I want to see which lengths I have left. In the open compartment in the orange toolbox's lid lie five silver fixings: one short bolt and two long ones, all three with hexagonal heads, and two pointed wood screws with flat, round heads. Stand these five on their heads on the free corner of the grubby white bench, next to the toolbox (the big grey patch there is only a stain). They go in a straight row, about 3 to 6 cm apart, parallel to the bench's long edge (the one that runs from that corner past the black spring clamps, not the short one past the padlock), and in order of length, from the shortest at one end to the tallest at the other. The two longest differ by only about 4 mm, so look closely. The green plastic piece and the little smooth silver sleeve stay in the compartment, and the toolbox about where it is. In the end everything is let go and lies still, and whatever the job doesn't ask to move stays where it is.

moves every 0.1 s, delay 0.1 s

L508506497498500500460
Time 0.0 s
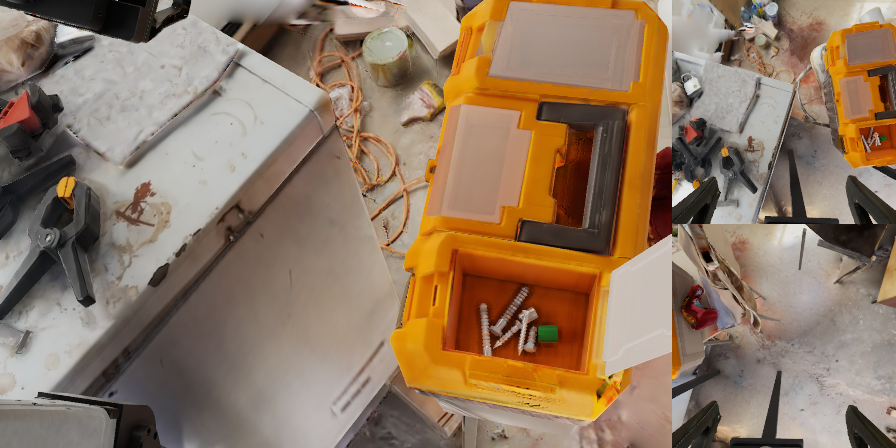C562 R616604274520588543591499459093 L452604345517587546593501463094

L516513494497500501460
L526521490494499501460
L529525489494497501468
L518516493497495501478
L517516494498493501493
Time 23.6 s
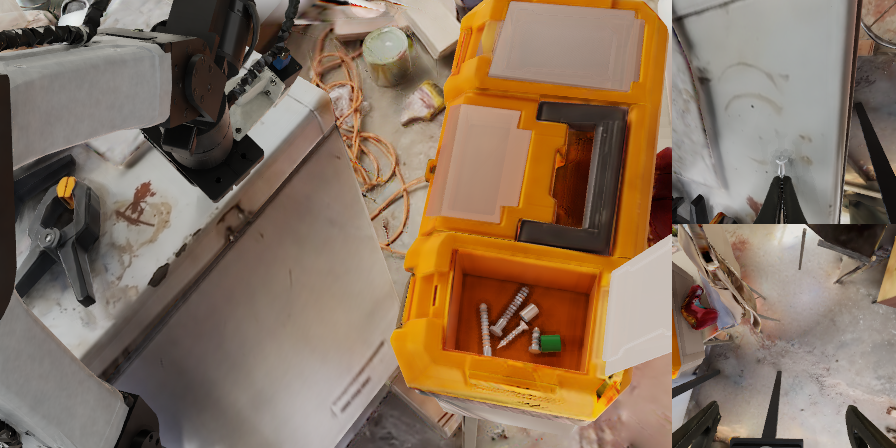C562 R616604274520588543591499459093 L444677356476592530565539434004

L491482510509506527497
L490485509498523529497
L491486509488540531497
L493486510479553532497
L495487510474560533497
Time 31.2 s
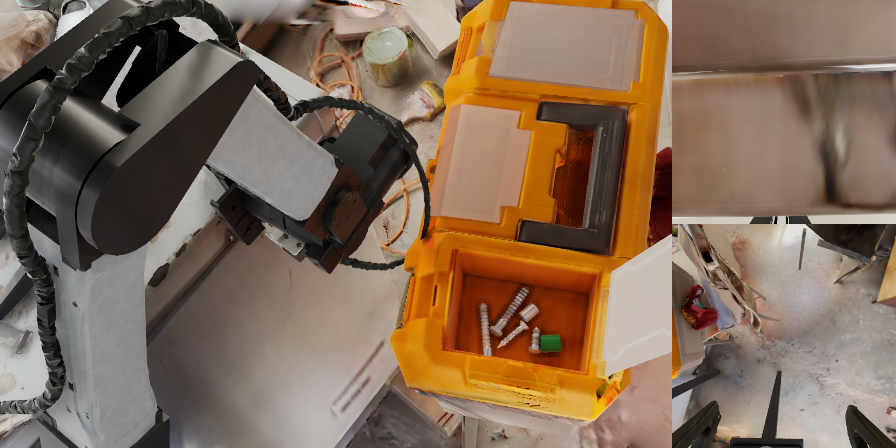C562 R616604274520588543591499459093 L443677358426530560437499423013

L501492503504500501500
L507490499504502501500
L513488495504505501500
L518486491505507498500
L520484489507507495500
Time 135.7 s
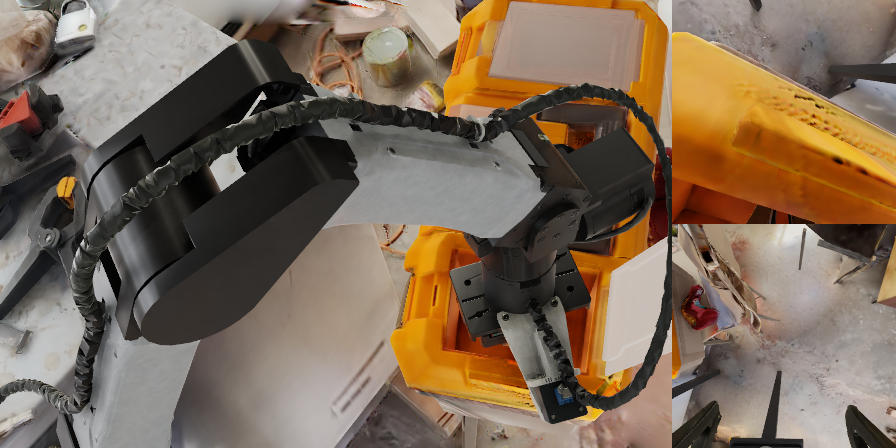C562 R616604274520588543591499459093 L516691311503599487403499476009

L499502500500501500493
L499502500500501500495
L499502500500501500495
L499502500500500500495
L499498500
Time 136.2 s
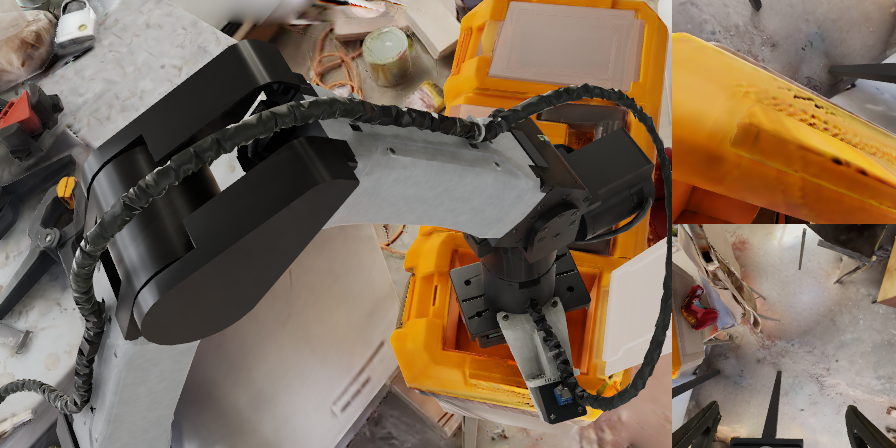C562 R616604274520588543591499459093 L516691311503599486403499476006

L499494500
L499480500
L499466500
L500453500
L504441502
L504451502
L500467500
L496482498
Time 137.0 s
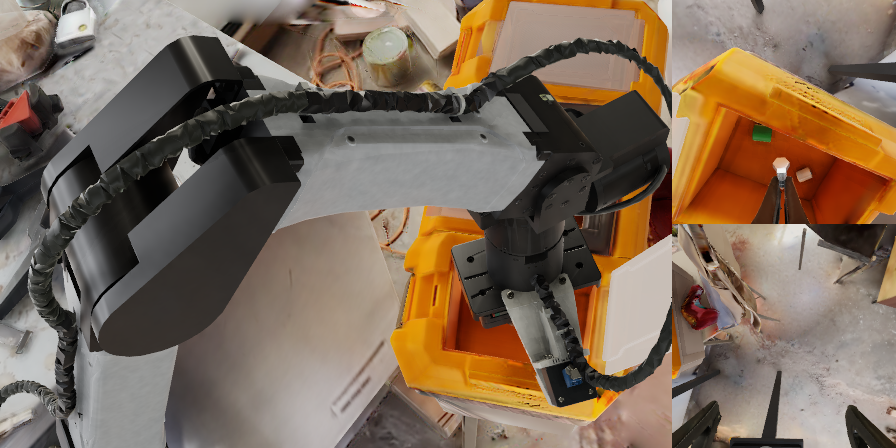C562 R616604274520588543591499459093 L517679312503599487403500476006

L497487499
L500487500
L501487501
L502487502
L503489502
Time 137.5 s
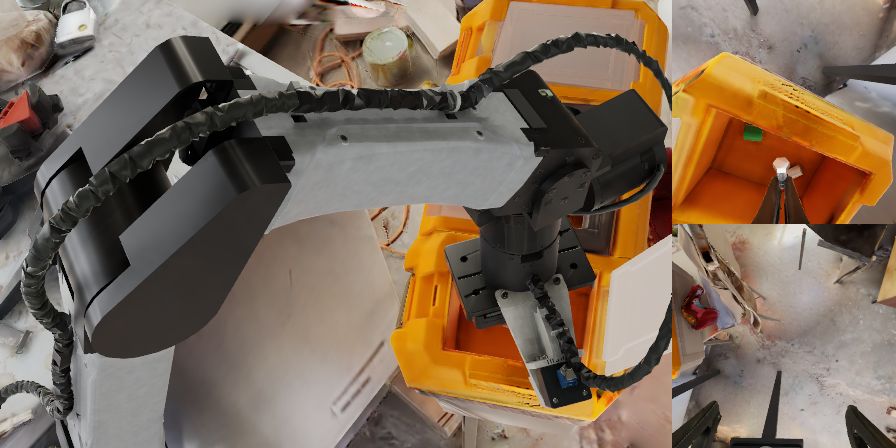C562 R616604274520588543591499459093 L515678311501599485403497476006

L503492502
L501497501
hold
hold
hold
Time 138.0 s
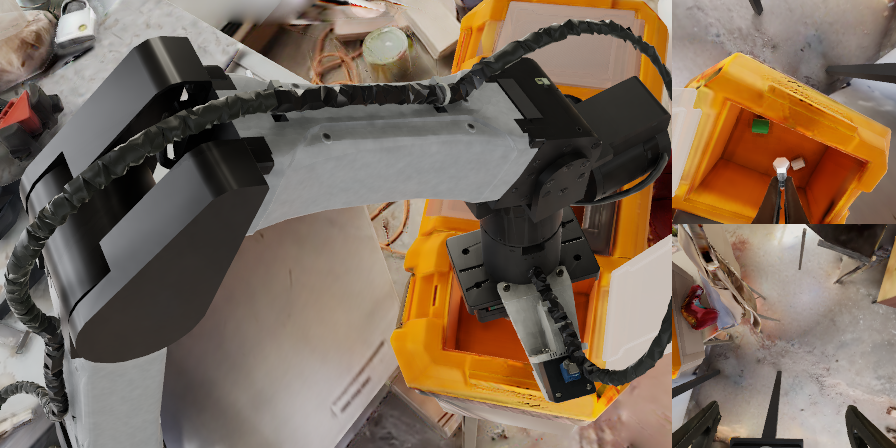C562 R616604274520588543591499459093 L516675311503599486403500476006

L495498507500498502505
L491494514500495503500
L483493525500491504500
L477494532500488505500
L472497536500486506500
L471498537501486507500
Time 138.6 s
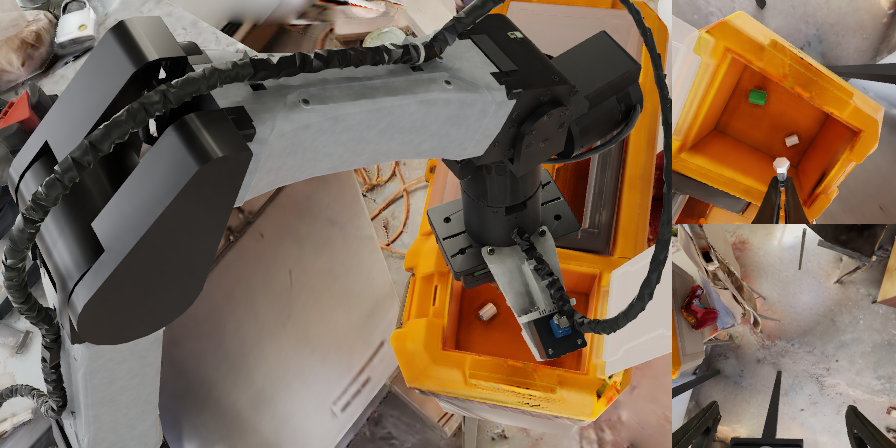C562 R616604274520588543591499459093 L512673319503599486406498467006

L475499533502488507500
L474501532502488507500
L473504533502487506500
L471505536502485506500
L471506538502485506500
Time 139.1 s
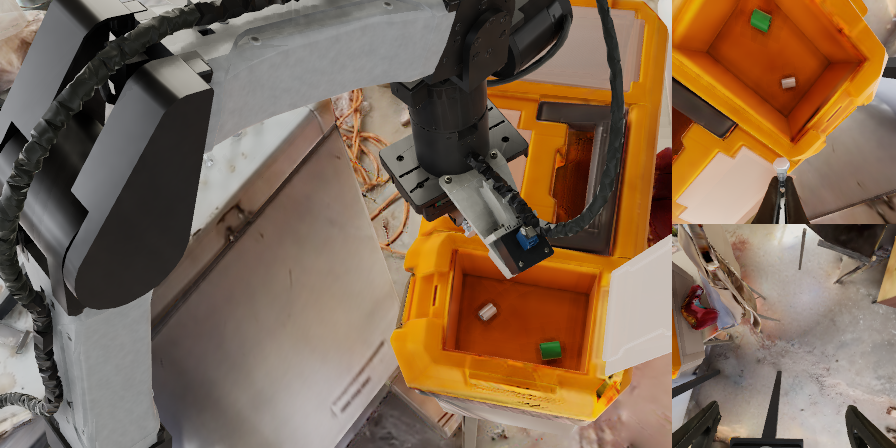C562 R616604274520588543591499459093 L504669334503599490413497450006

L472505538502485506500
L472506536502485505500
L471506535502486505500
L470506535503486504500
L471505536503486504500
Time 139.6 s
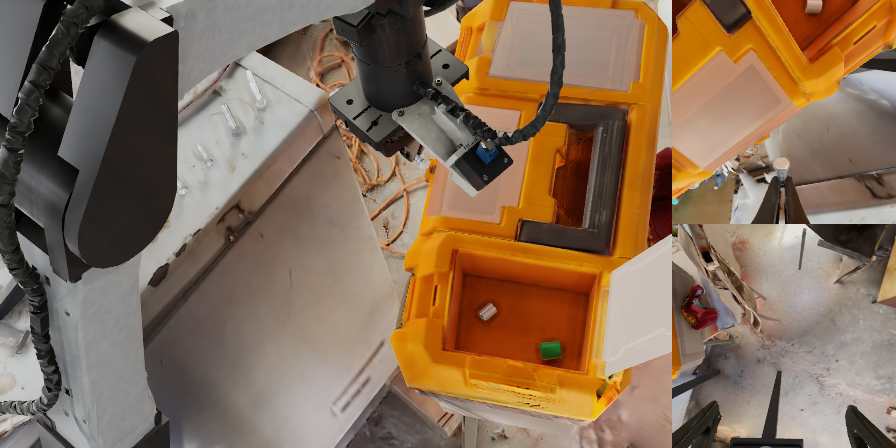C562 R616604274520588543591499459093 L494667350504600495425500434006

L470505535503486504500
L470505536504486503500
L469505534504486503500
L468505534504487503500
L468505536504487502500
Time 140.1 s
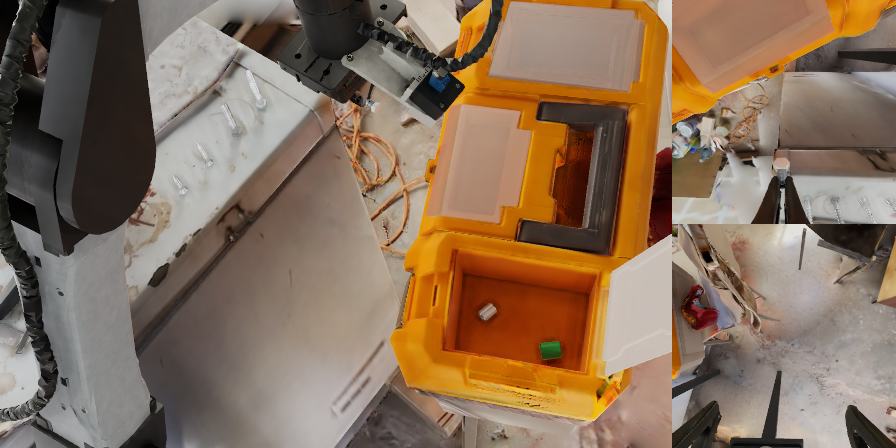C562 R616604274520588543591499459093 L483664364505600502438504421006

L468505536504487502500
L466506534504488502500
L465506533504488502500
L465507532504489502500
L463508531503490501500
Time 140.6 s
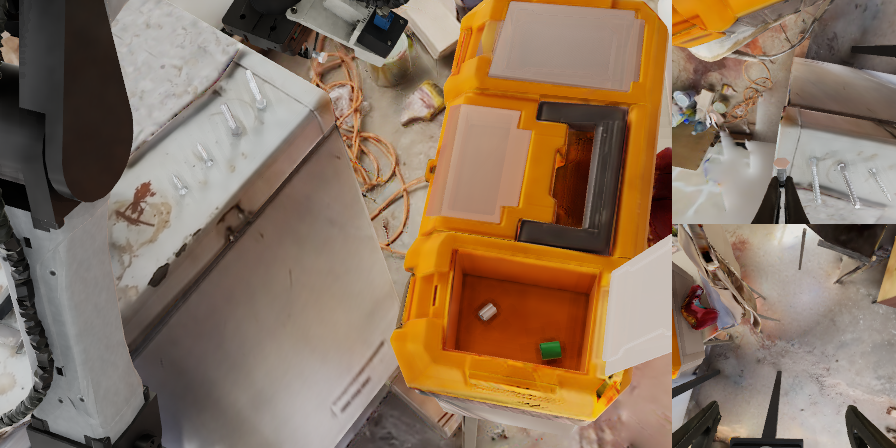C562 R616604274520588543591499459093 L470661376505600509452510413006

L461510529503491501500
L461512528502492500500
L463522517497496498500
L467530508493500497500
L473534500490502496500
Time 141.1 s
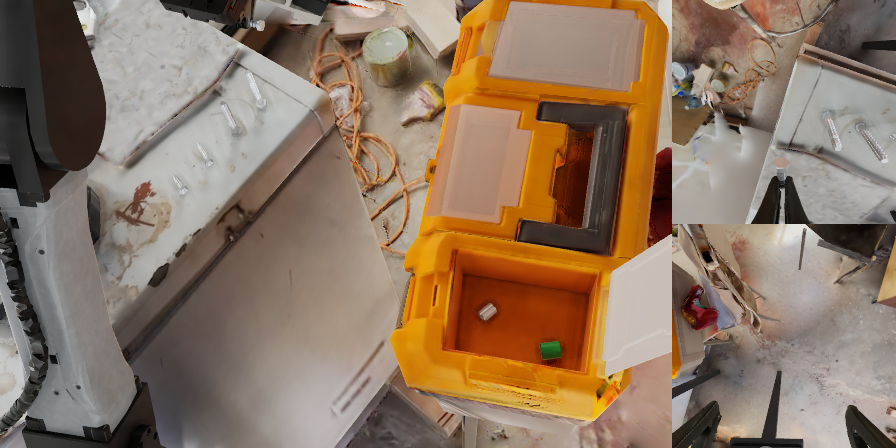C562 R616604274520588543591499459093 L454661386505599512464513408006

L484536494489504496500
L493533492490505496500
L499531490491505496500
L500529490492504497500
L498529489492503498500
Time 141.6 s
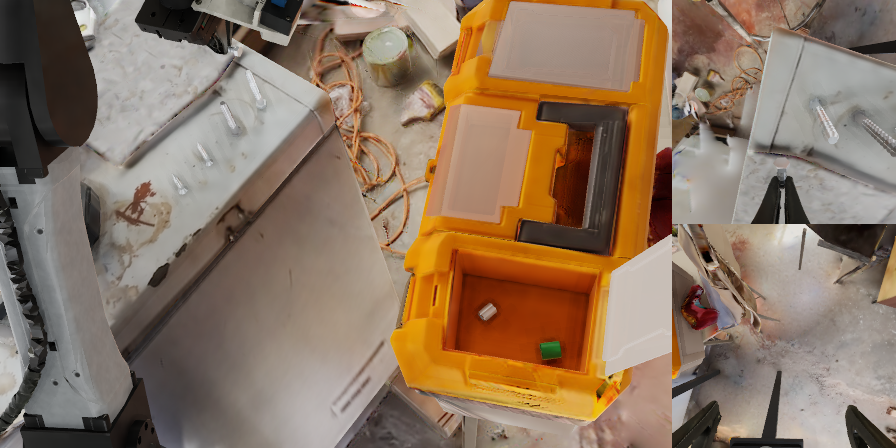C562 R616604274520588543591499459093 L448669385509600502462506408006

L497529488492502498500
L497528489492502498500
L498526490493502498500
L499526492494502499500
L499527492495501499500
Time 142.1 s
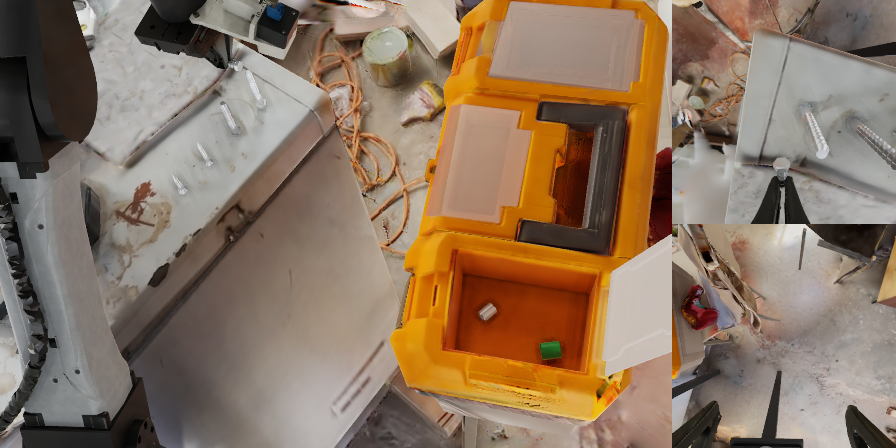C562 R616604274520588543591499459093 L447673383511599498460503408006

L499526494495501500500
L499524495496500500500
L499521497497500500500
L499519497497500500500
L499518496496500500500
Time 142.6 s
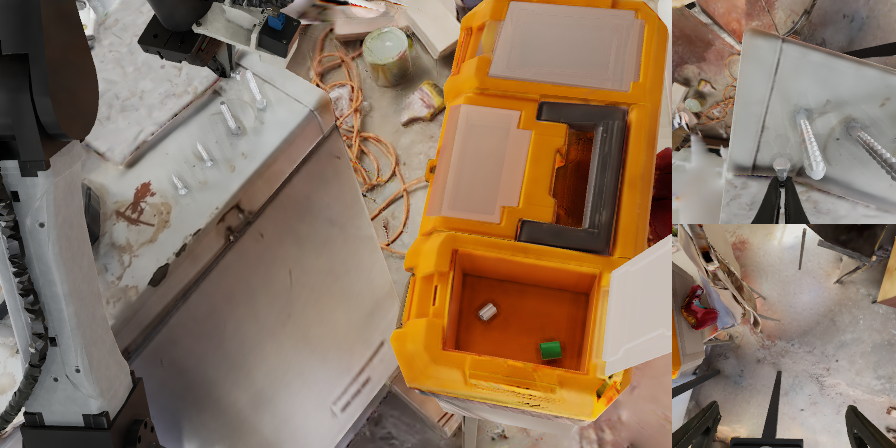C562 R616604274520588543591499459093 L447675382511599497460502409006

L499518496496500500500
L499516496497500500500
L499510497
L499504499
L500500502
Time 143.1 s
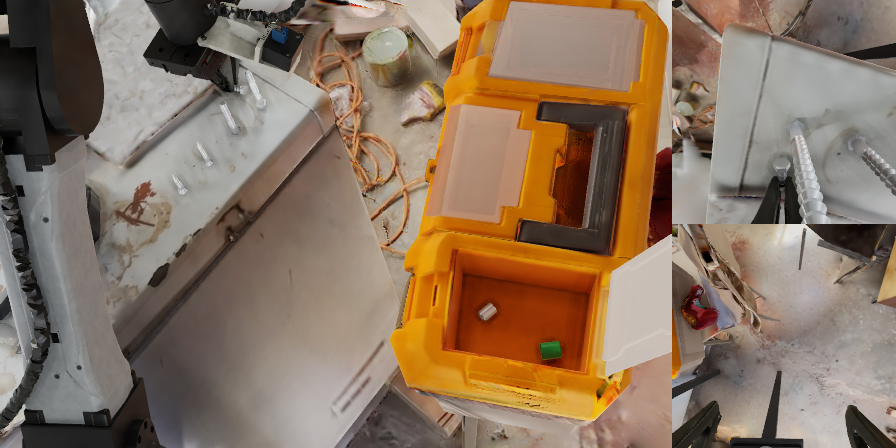C562 R616604274520588543591499459093 L447680381511599493460499409006

hold
hold
L500499501500500500516
L500499501500500500516
L500497501500500500510
L500495501
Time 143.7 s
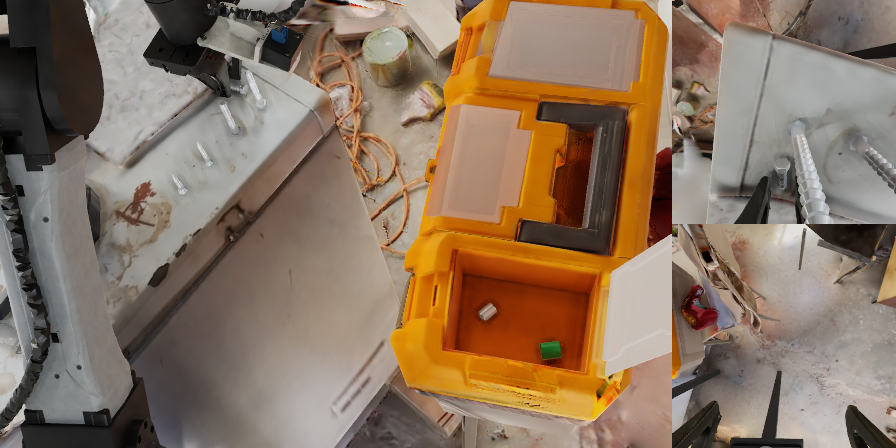C562 R616604274520588543591499459093 L447680381511599494460499409021

L501492500498501494500
L501490500495501487500
L501491499493501482500
L502493495490501479500
L506497490491502484500
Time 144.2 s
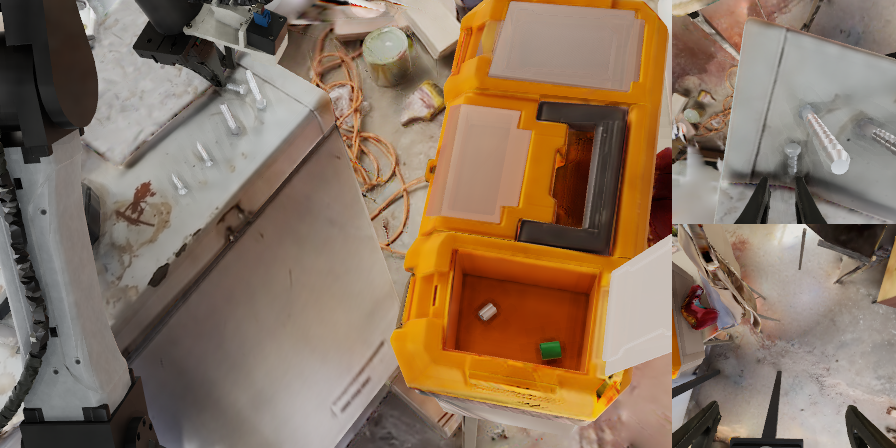C562 R616604274520588543591499459093 L445679384522597492460501408021

L509497489493502490500
L510497489495502494500
L509497493497502496500
L507499494497501498500
L506500494497501498500
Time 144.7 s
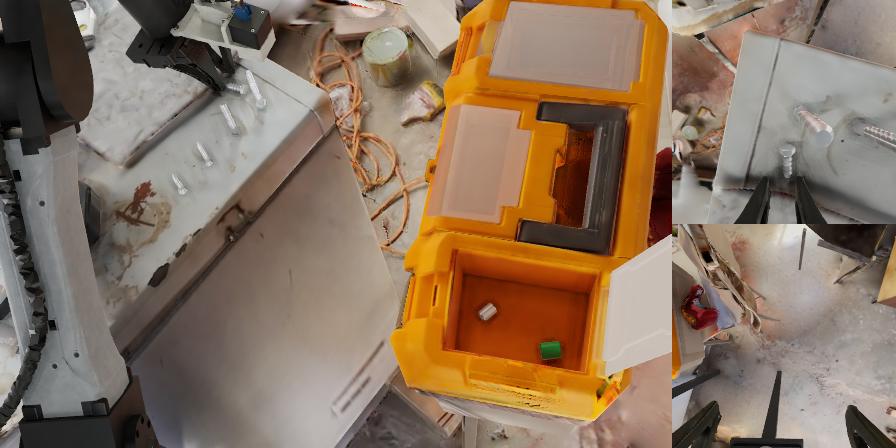C562 R616604274520588543591499459093 L446679383531594487459501409021

L506500494497501499500
L506499494
L506499494
L505499494
L505499494
L504499494
L503499495
L503499496
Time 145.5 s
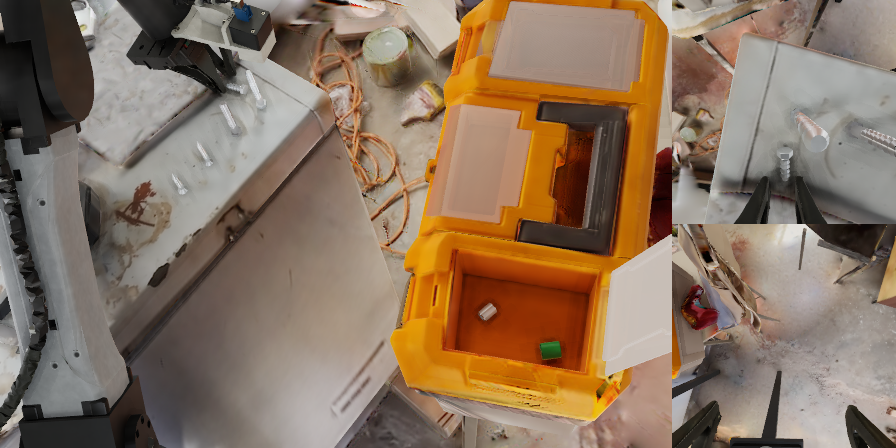C562 R616604274520588543591499459093 L446679382532594486459500409021

L502499498
hold
hold
hold
hold
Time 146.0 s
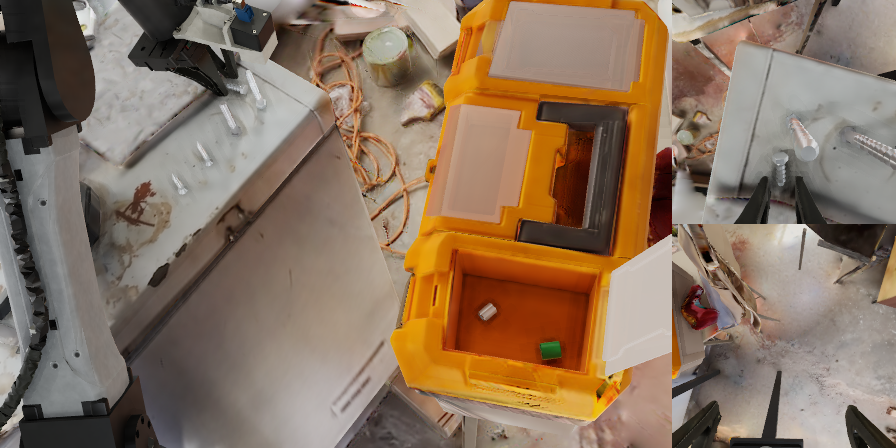C562 R616604274520588543591499459093 L447679381532593484459498409021

L500502501
L500504501
L500504501
L500504501
L500503501501500500494
L500503501501500500494
L500502502
L499502501
L499502501
L499502501
L499502501
L499502501
L499502501
L499502501
L499502501
L499502501501500500485
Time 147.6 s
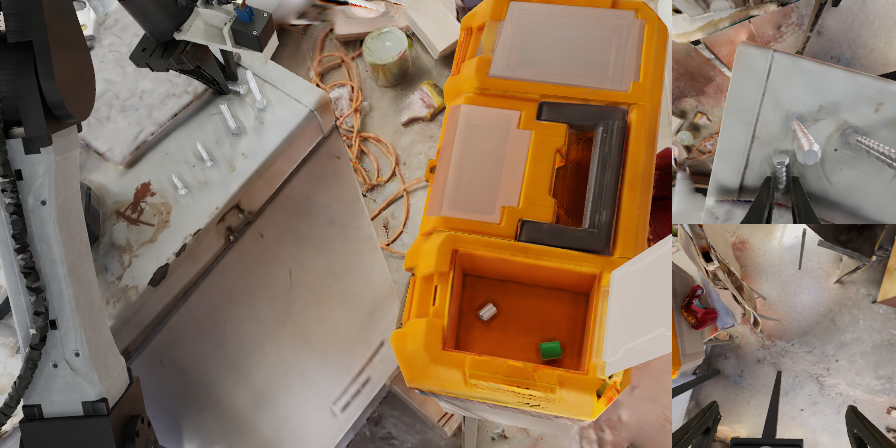C562 R616604274520588543591499459093 L447680381532593484459499409016

L499502501501500500485
L498502498499500501495
L498502498499500501495
L498502498499500501495
L497495498500500502495
L497488498500500503495
L492484496502501508495
L487480495503501512495
L481476493506502519495
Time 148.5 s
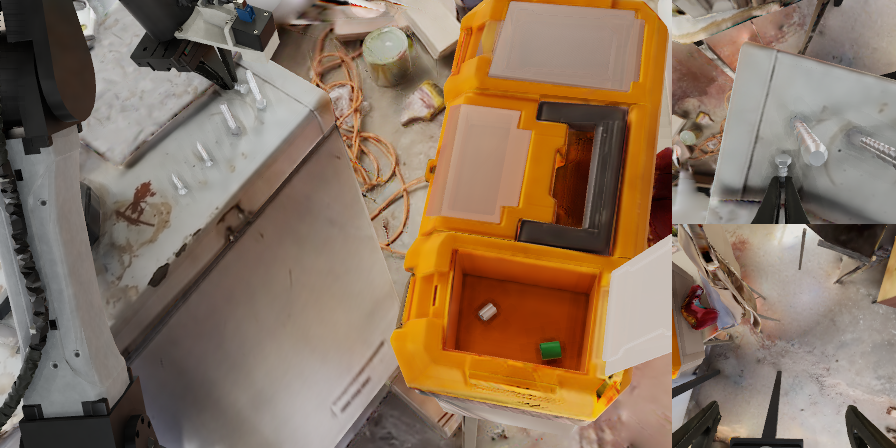C562 R616604274520588543591499459093 L447680381532594485458499409006

L476472496509502523495
L473469497512502526495
L471468498514502527495
L471470496514502529495
L472472495514502529495
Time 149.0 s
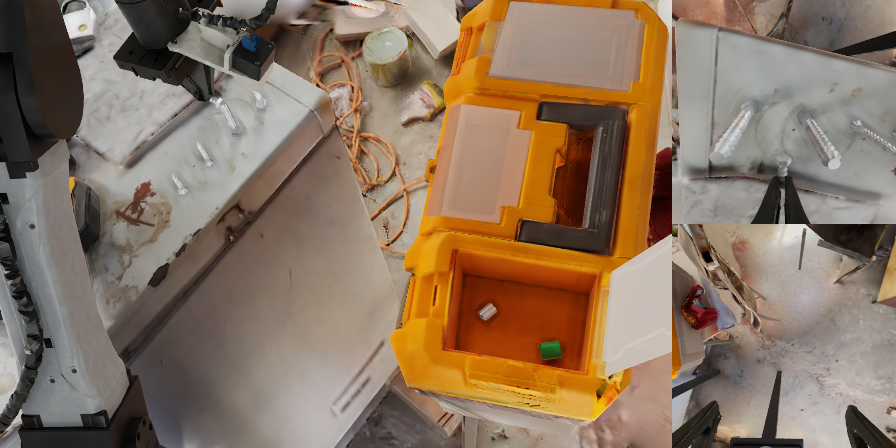C562 R616604274520588543591499459093 L441675375507599489454494411006

L474473494514502530495
L474473494515502530495
L475472493516503530495
L476472492516503530495
L478471492517503530495
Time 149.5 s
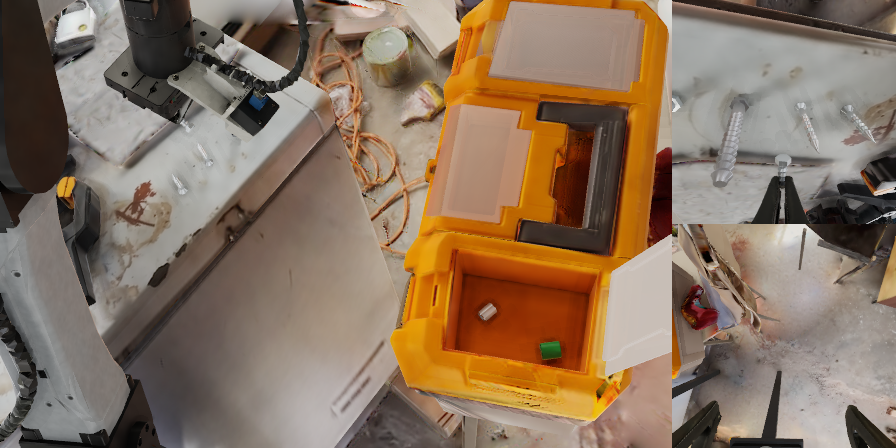C562 R616604274520588543591499459093 L435672366476597499450487414006

L480472492518503529495
L481472491519504529495
L482472490519504528495
L484473491521504528495
L486473492522505527495
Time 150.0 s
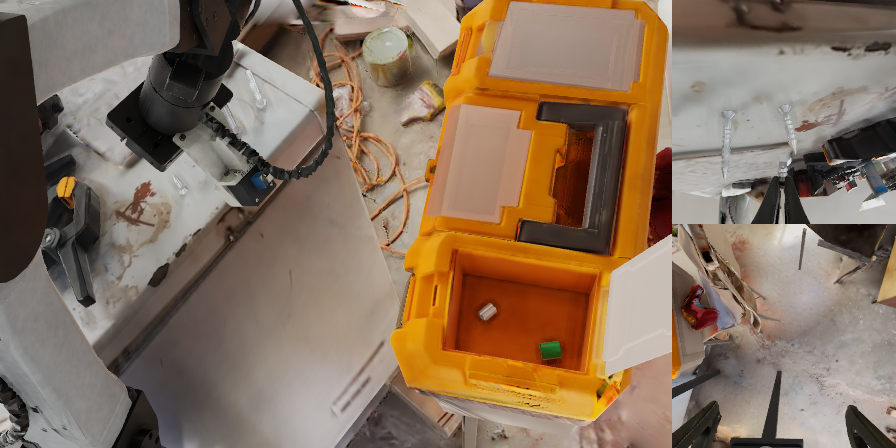C562 R616604274520588543591499459093 L432669356448584514446481418006

L488475491523505526495
L490475492525505525495
L492477494527505524495
L494478495529506523495
L497481497532505520495
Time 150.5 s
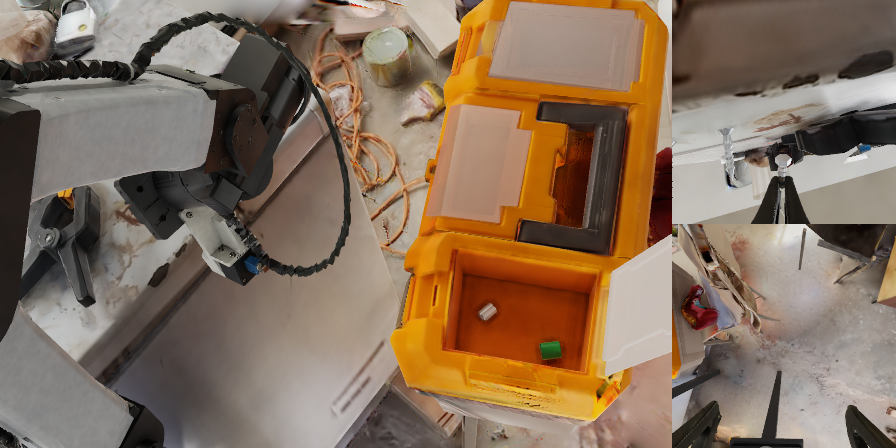C562 R616604274520588543591499459093 L430669346431563534441478423006

L500484498534505517495
L501490503533503512495
L501494507530501508495
L501497510527500505495
L502496510524499503495
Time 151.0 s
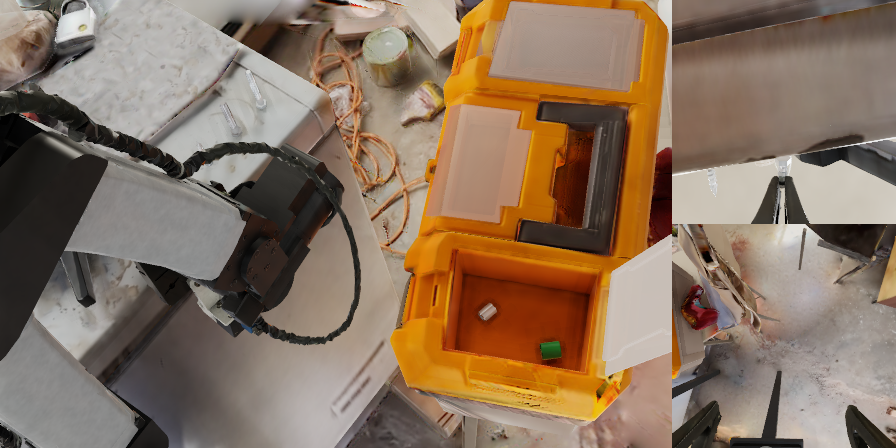C562 R616604274520588543591499459093 L429674340427542554436485425006

L502493510522499502495
L504491510518499501495
L503493509514499499495
L503496508510499498495
L502498507508499498495
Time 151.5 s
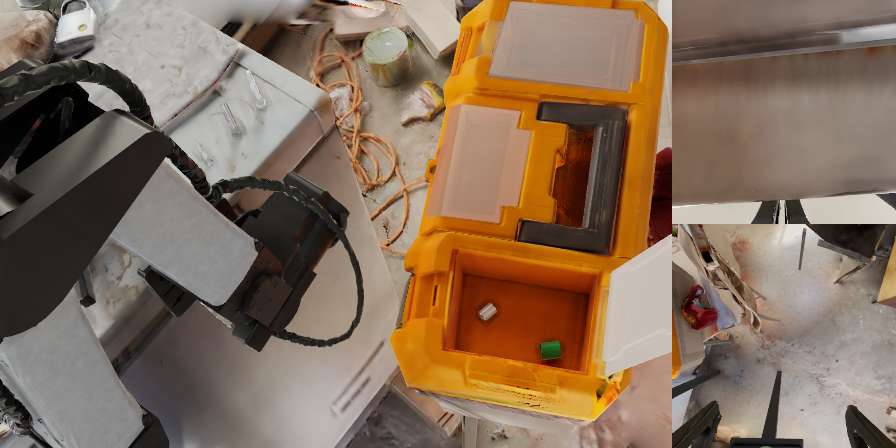C562 R616604274520588543591499459093 L429675341426531560436494424006

L502499506506499499495
L502501505505499499495
L502502504504499498495
L502503504503499498495
L503504504502500497495
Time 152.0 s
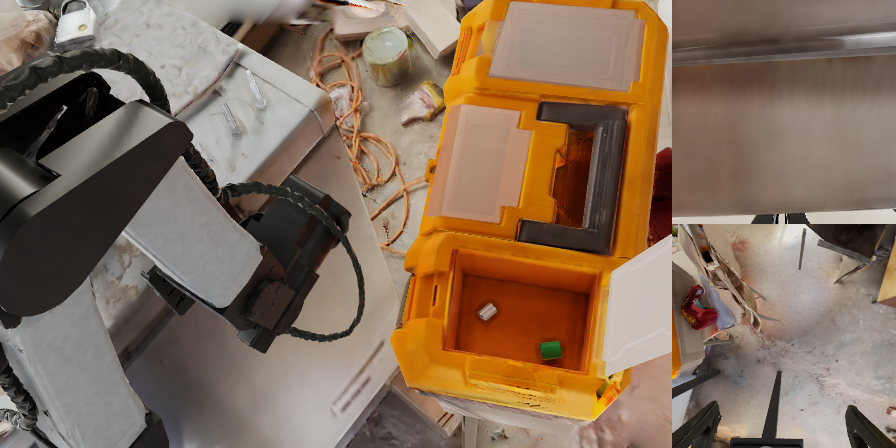C562 R616604274520588543591499459093 L429675341425527560437496423006

L503504504502500497495
L503504503501500496495
L503504503501500496495
L503504503500500496495
L503504503500500496495
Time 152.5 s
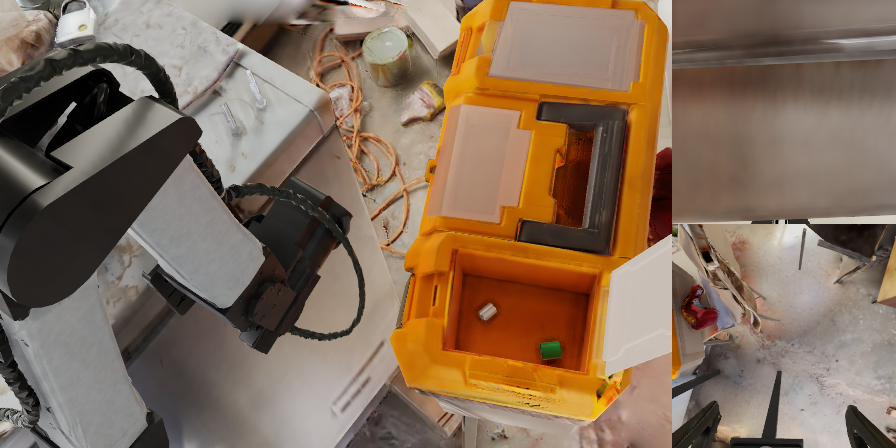C562 R616604274520588543591499459093 L429675341424525561437497422006

L503504503500500496495
L503504503500500496495
L503504503500500496495
L502503502500500498495
L500501501500500500495
L500501501500500500519
L500501501500501500519
L501500501500501500515
L500494502503500502500
L503492500503502503500
